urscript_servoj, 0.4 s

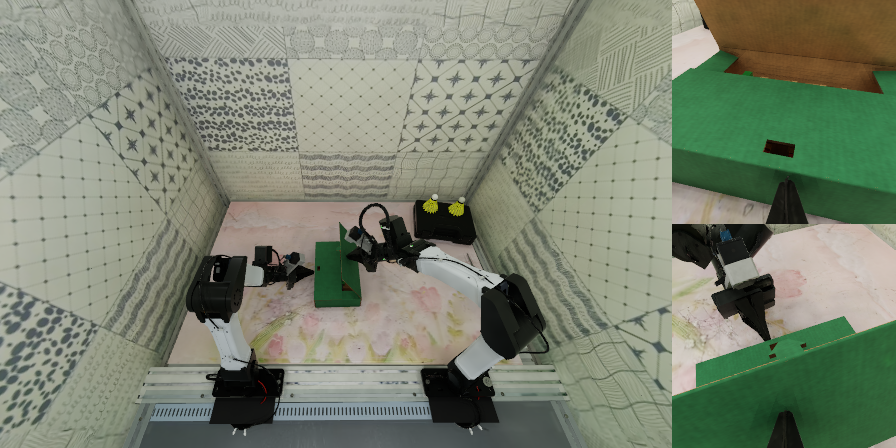R joints 30 95 67 -15 -37 -26, 332 3 169, 20 81 -56, 96 -28 -6, 0. L joints -1 109 42 14 71 50, 334 142 56, 18 -95 -26, -98 -19 3, 0. Camera -94 53 859, 63 0 -77, 0 -100 0
servoj([0.5273, 1.6496, 1.1671, -0.2597, -0.6408, -0.4506]) # right
rq_move(255) # right
servoj([-0.0168, 1.9020, 0.7404, 0.2507, 1.2405, 0.8813]) # left
rq_move(255) # left

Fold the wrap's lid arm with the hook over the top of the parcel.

servoj([0.6538, 1.7957, 1.1901, -0.0243, -0.4888, -0.3378]) # right
